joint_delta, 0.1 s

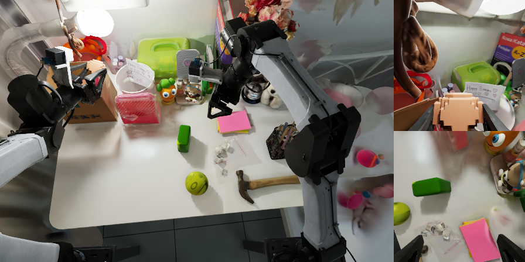R joints 21 134 132 -86 -24 -49, 403 -81 136, -11 40 -91, 93 -29 -24, 93. L joints 2 97 49 38 30 -1, 481 247 201, 88 -46 -15, -45 -89 10, 55. Camera 55 -6 721, 41 -3 -91, -4 -100 2

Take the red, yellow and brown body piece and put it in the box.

R499464407550666308501 L515502520458367518489
